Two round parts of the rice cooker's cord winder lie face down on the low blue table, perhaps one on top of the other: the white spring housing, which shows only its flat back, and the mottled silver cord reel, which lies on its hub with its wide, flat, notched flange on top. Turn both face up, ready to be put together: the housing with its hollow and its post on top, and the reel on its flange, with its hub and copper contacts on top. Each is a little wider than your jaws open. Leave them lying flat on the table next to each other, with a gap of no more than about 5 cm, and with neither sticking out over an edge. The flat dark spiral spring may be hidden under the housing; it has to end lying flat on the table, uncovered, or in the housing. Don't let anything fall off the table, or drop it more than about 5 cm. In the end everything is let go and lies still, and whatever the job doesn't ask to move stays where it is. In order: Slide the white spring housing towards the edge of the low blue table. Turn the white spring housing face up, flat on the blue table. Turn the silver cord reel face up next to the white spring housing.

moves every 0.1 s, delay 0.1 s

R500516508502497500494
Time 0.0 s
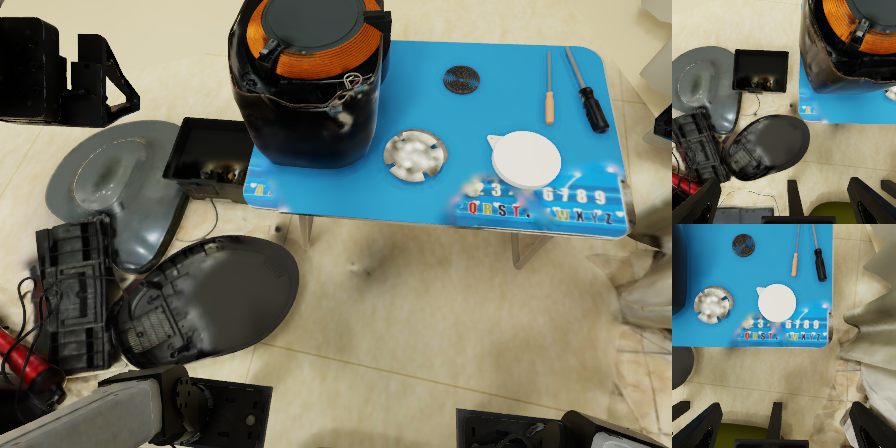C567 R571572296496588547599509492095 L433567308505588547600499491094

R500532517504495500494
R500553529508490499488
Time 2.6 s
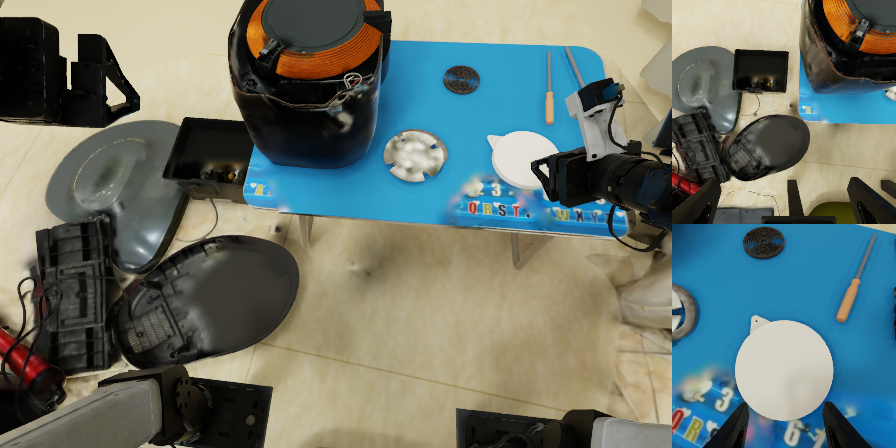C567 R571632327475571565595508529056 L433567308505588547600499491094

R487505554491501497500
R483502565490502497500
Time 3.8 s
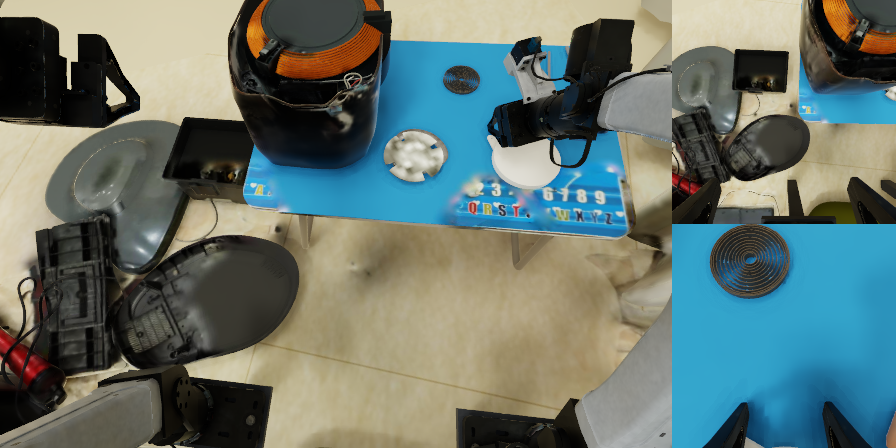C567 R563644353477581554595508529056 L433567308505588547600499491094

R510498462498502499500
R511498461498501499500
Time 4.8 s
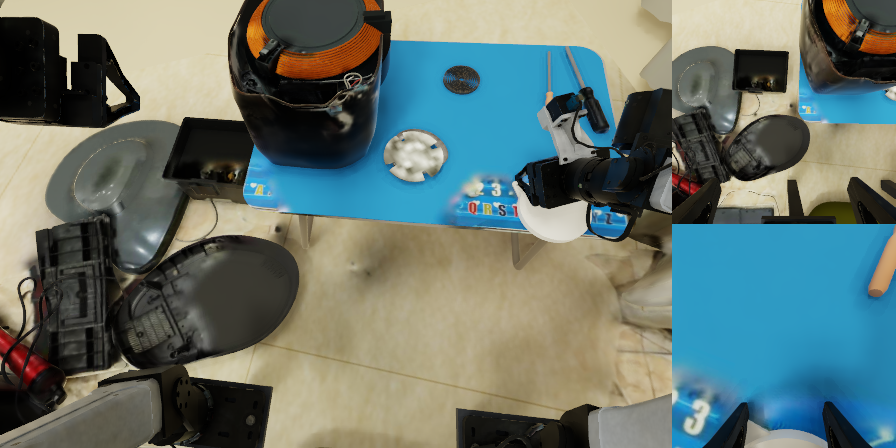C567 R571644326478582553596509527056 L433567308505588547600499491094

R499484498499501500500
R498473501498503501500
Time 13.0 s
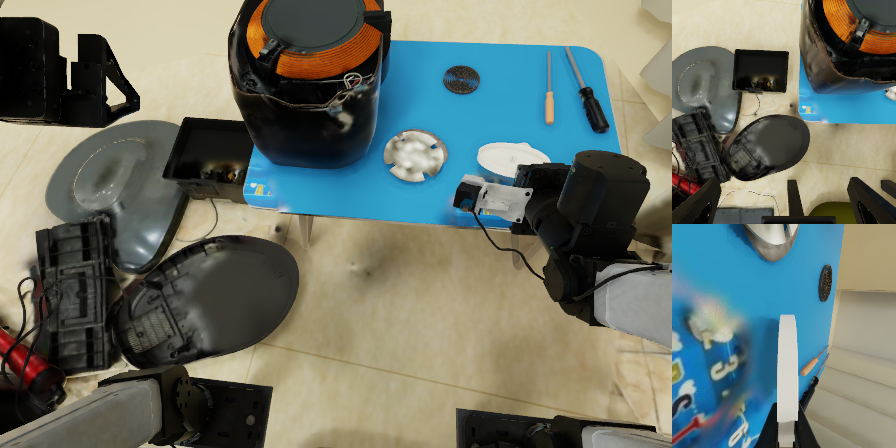C567 R564633324504559581508419559021 L433567308505588547600499491094

R501502498501499498540
R501502498501500498540
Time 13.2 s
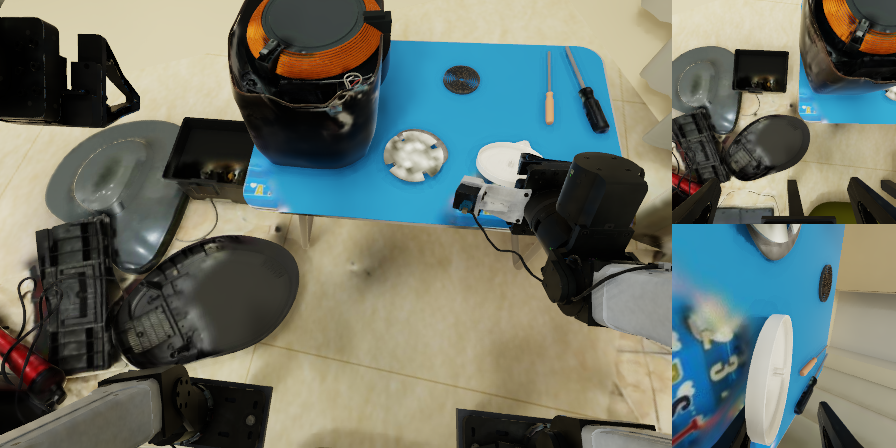C567 R564633324505559581507419558054 L433567308505588547600499491094

R501503497500500499540
R501503497500500499521
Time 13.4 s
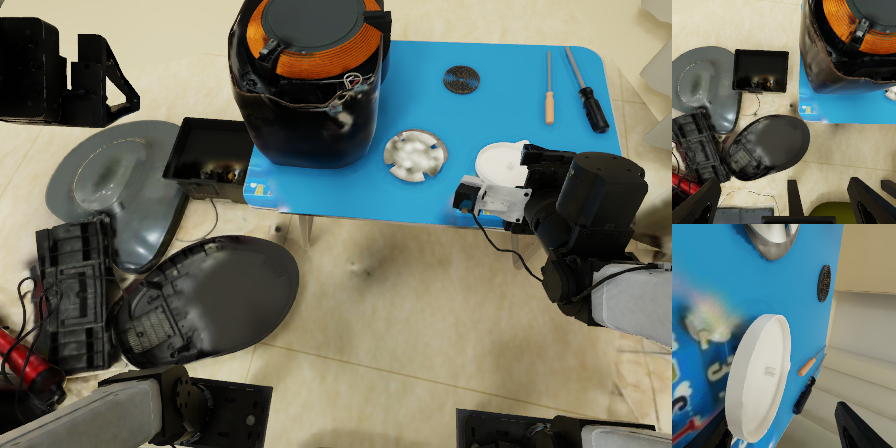C567 R564633324505558581507419558090 L433567308505588547600499491094

R500503497
R500502498
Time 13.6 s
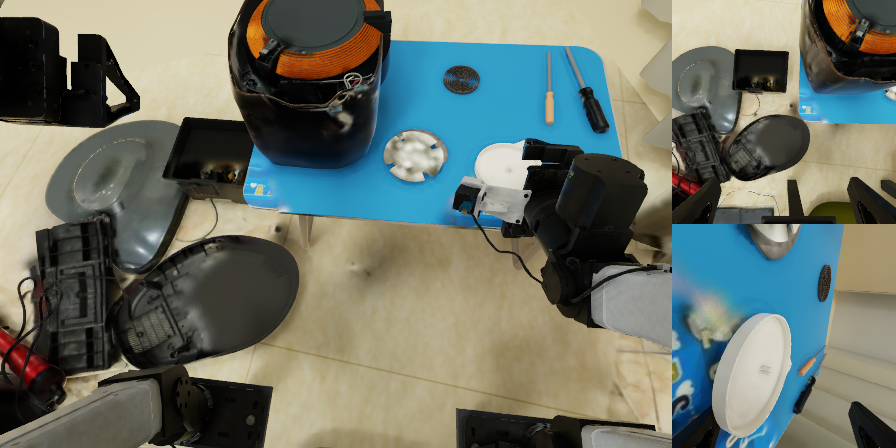C567 R564634324505558581506419558093 L433567308505588547600499491094

hold
hold
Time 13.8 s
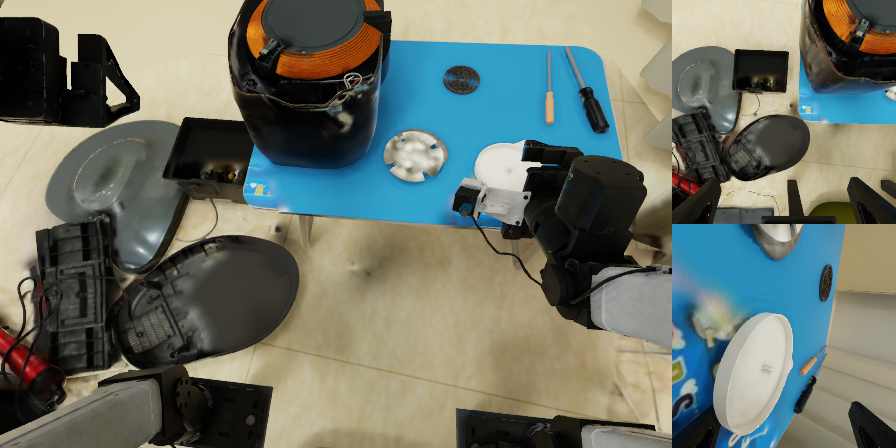C567 R564634324505558581506419558093 L433567308505588547600499491094

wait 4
R499499491
R499497482
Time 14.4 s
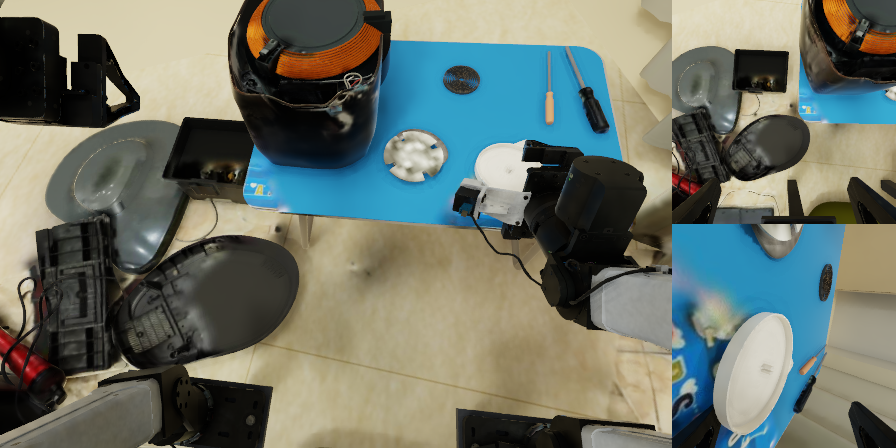C567 R564634323505559581506419558093 L433567308505588547600499491094

R499489480500500500486
R499479485501500500486
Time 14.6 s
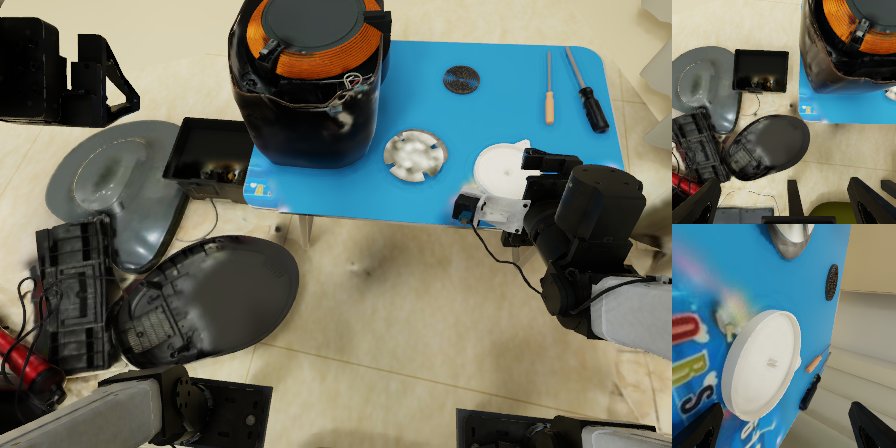C567 R564634319505559581506419558088 L433567308505588547600499491094

R498476489501500500474
R496480488499500500482
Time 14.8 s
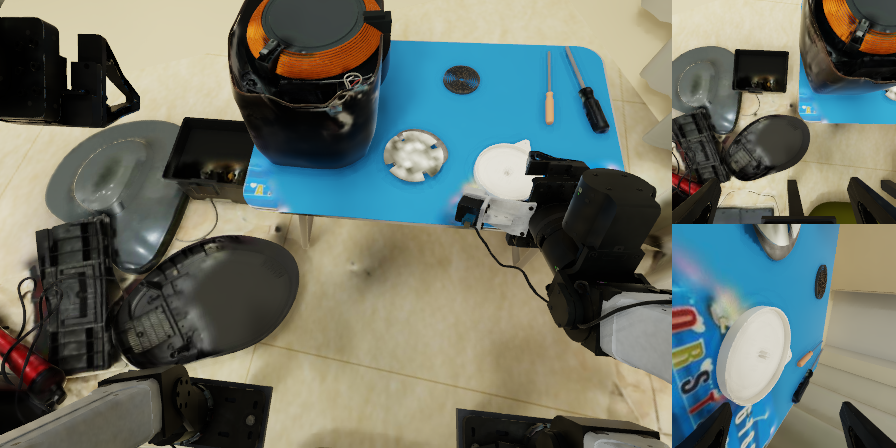C567 R563628319505555583506417555072 L433567308505588547600499491094

R489490489498499500482
R483497492498499501491
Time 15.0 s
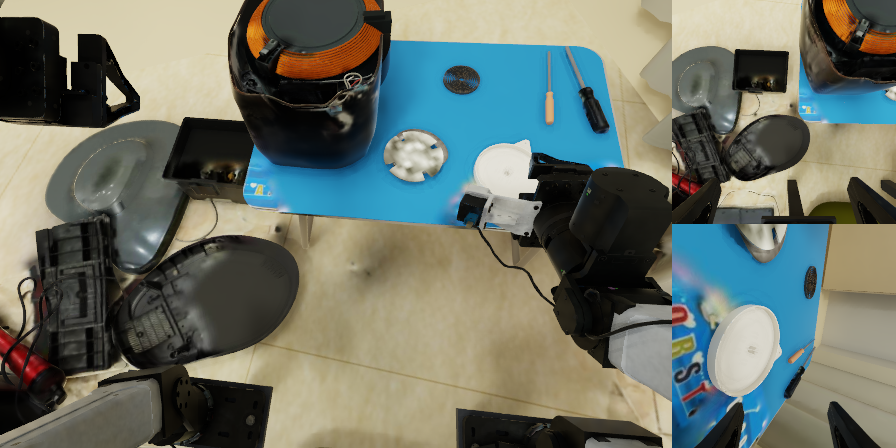C567 R562625317505554584505416554059 L433567308505588547600499491094

R468510496500499501488
R457519498503500501493
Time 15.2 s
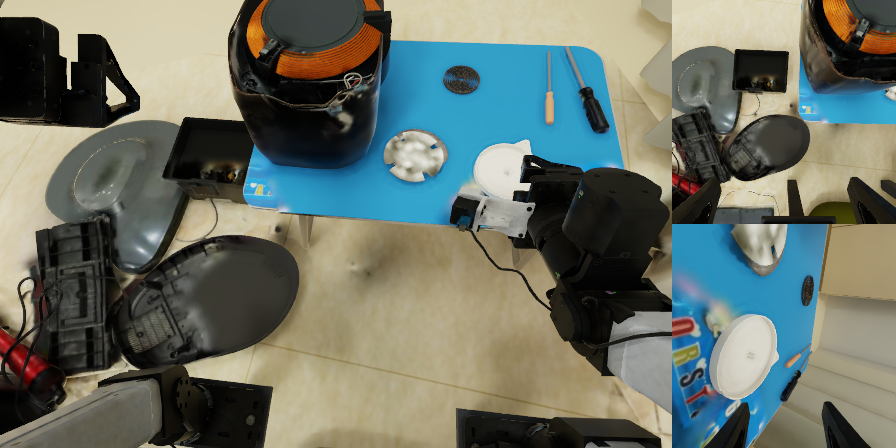C567 R557625317503555584502416555051 L433567308505588547600499491094

R447524501507501502489
R447520506511504502492
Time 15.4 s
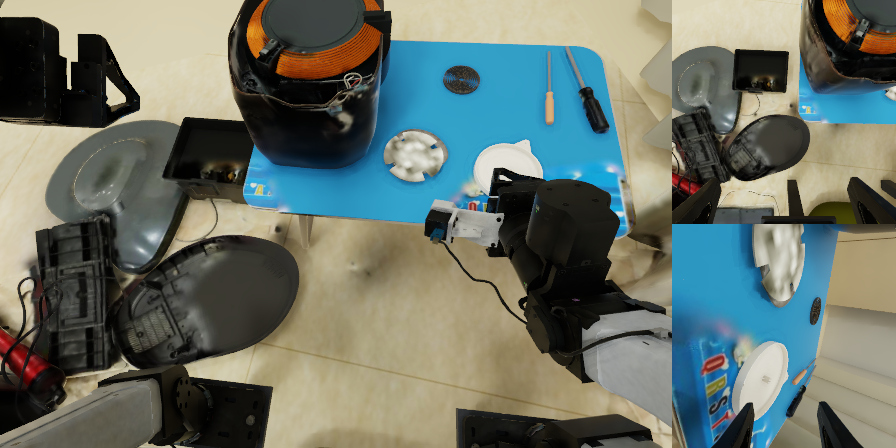C567 R546634314498558581497419558045 L433567308505588547600499491094

R451507513516506504489
R454497517520508505493
